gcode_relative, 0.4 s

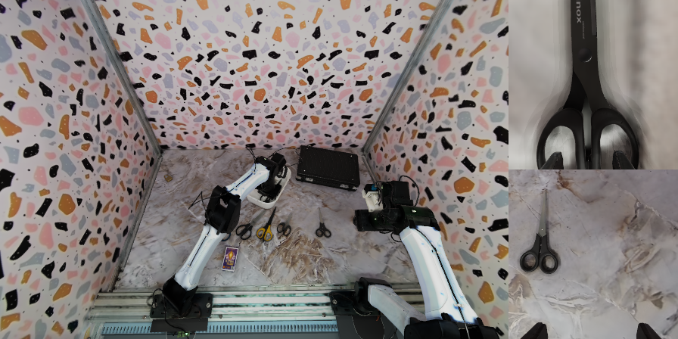R 217 -326 186, 42 -1 -91, -1 -100 0, 60. L 427 -14 34, 11 -10 -99, -53 -85 3, 31. Camera -134 66 880, 65 -1 -76, -1 -100 0

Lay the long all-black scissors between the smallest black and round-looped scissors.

T1 G91 G1 X0.0 Y0.0 Z0.0 A0.0 B0.0 C0.0 S60.4
T2 G91 G1 X-0.1 Y-0.7 Z-0.4 A0.1 B0.1 C0.1 S31.1
